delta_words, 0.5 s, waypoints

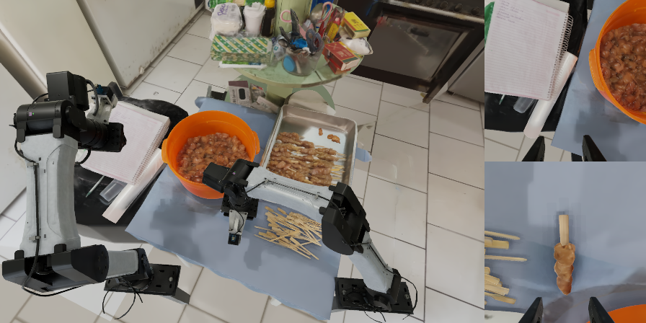R 0 788 299, 1 100 -1, -99 1 17, 41. L -320 550 407, 1 88 47, 100 2 -6, 34. Camera 853, 1 85 53, 100 -1 0

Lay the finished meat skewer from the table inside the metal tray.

R right 1 down 20 near 8 tipaway 0 open 1 L left 1 up 5 near 4 tipaway 1 close 1
